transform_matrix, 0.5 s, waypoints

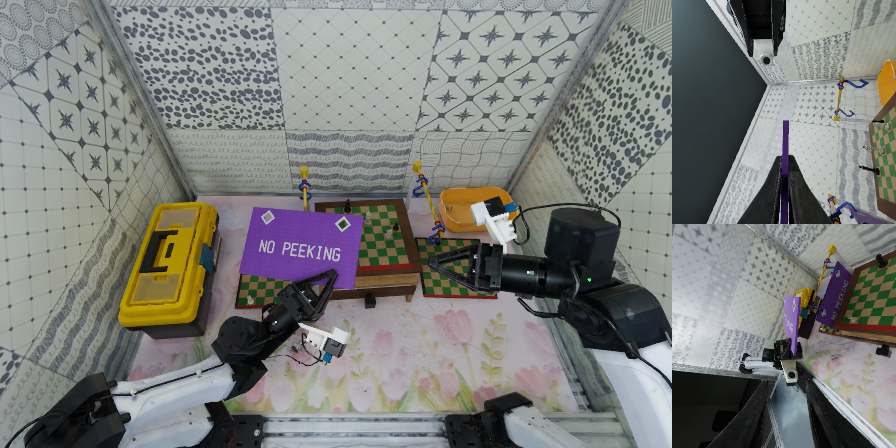R 184 -120 428, 31 91 -26, 37 -37 -85, 37. L 210 53 341, 53 -73 43, 38 -25 -89, 5. Camera -99 49 879, 63 -1 -78, 0 -100 1
right matrix: 0.873 0.374 0.313 0.184 -0.168 -0.373 0.913 -0.120 0.458 -0.849 -0.263 0.428; gripper: 0.037
left matrix: -0.758 0.376 0.533 0.210 -0.637 -0.250 -0.729 0.053 -0.141 -0.892 0.429 0.341; gripper: 0.005

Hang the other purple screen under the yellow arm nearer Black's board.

right matrix: 0.862 0.386 0.329 0.188 -0.183 -0.369 0.911 -0.113 0.474 -0.845 -0.247 0.431; gripper: 0.038
left matrix: -0.889 0.399 0.225 0.150 -0.379 -0.367 -0.849 -0.015 -0.256 -0.841 0.477 0.375; gripper: 0.000
